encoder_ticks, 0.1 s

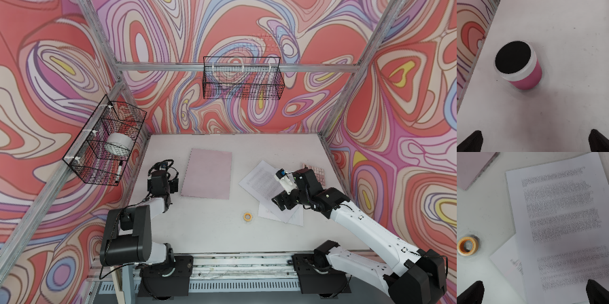R joints 28 59 43 -39 -4 -6, 240 -167 146, 47 33 -82, 56 -83 0, 88. L joints 6 82 26 19 -11 11, 357 376 74, 75 28 -60, 14 -95 -27, 92. Camera -115 72 873, 63 -2 -78, -2 -100 1
2363,2719,2535,1609,2005,1982,88,2117,2987,2349,2265,1921,2172,92

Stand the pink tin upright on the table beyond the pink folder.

2363,2719,2535,1609,2005,1982,88,2168,3037,2410,2279,2002,2118,92
